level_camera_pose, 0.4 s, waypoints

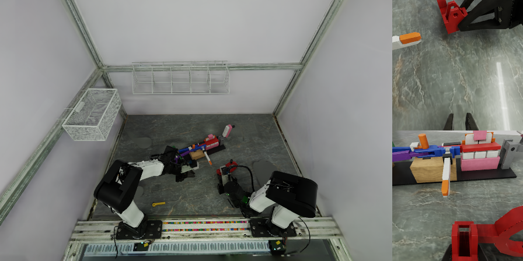R 141 826 363, -32 41 86, 94 1 35, 20. L -12 815 362, 77 64 4, 7 -1 -100, 13. Camera 871, 1 77 64, 100 -1 0
R535706341468541586594501535020 L497704341577564504507499400013

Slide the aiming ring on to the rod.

R529702345462524589592503539007 L497704341576564505507499400013
